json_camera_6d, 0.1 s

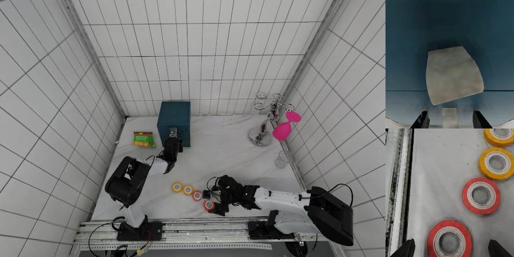R 86 369 784, -65 47 60, 5 -76 65, 79. L -106 65 944, 1 -45 89, 100 1 -1, 47. Camera 875, -1 -64 -76
{"right": {"position": [0.086, 0.369, 0.784], "rotation": [-0.761, -0.449, -0.469, 0.046, -0.757, 0.652], "gripper": 0.079}, "left": {"position": [-0.106, 0.065, 0.944], "rotation": [0.003, -0.891, -0.453, 1.000, 0.007, -0.007], "gripper": 0.047}}

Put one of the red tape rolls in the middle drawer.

{"right": {"position": [0.083, 0.372, 0.787], "rotation": [-0.752, -0.453, -0.479, 0.046, -0.761, 0.647], "gripper": 0.080}, "left": {"position": [-0.106, 0.066, 0.944], "rotation": [0.005, -0.893, -0.450, 1.000, 0.011, -0.010], "gripper": 0.046}}
